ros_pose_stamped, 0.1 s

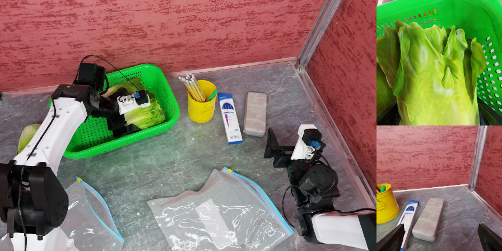R 370 -333 144, 99 -12 -4, -13 -99 -3, 93. L 541 85 69, 20 -57 -80, -98 -8 -19, 92. Camera 66 -7 750, 52 -9 -85, -16 -99 0
right_pose: {position: {x: 0.3696, y: -0.3330, z: 0.1438}, orientation: {x: 0.719, y: -0.054, z: 0.692, w: 0.035}}
right_gripper: {position: 0.0932}
left_pose: {position: {x: 0.5407, y: 0.0851, z: 0.0695}, orientation: {x: 0.678, y: -0.663, z: 0.287, w: 0.139}}
left_gripper: {position: 0.0922}

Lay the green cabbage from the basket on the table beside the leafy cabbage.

right_pose: {position: {x: 0.3696, y: -0.3330, z: 0.1439}, orientation: {x: 0.719, y: -0.054, z: 0.692, w: 0.035}}
left_pose: {position: {x: 0.5482, y: 0.0820, z: 0.0573}, orientation: {x: 0.682, y: -0.662, z: 0.283, w: 0.128}}
left_gripper: {position: 0.0887}
